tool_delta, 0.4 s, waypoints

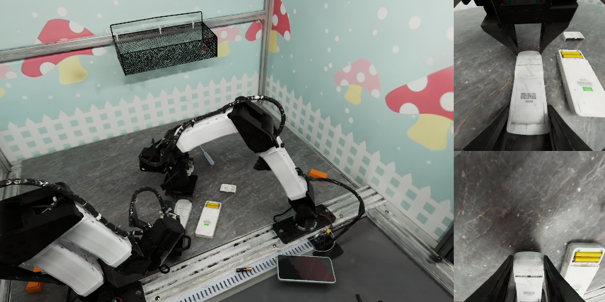R -148 728 657, 5 99 11, 99 -3 -16, 45. L -166 746 537, 12 56 82, 99 1 -16, 52. Camera 759, -1 63 78, 100 1 0

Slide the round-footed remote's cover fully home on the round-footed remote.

R487500501501500500490 L500501500500500500460
